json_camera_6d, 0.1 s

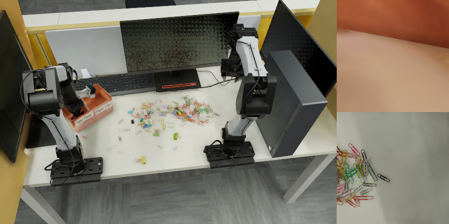R 256 -135 1113, 1 49 87, 99 10 -7, 45. L -412 4 1205, 0 63 78, 68 57 -46, 12. Camera 977, 0 -64 -76
{"right": {"position": [0.256, -0.135, 1.113], "rotation": [0.123, -0.864, 0.488, 0.992, 0.104, -0.066], "gripper": 0.045}, "left": {"position": [-0.412, 0.004, 1.205], "rotation": [0.735, -0.528, 0.425, 0.678, 0.573, -0.461], "gripper": 0.012}}

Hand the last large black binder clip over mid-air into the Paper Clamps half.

{"right": {"position": [0.262, -0.132, 1.113], "rotation": [0.140, -0.856, 0.498, 0.990, 0.109, -0.089], "gripper": 0.045}, "left": {"position": [-0.411, 0.011, 1.210], "rotation": [0.735, -0.522, 0.432, 0.678, 0.562, -0.474], "gripper": 0.000}}
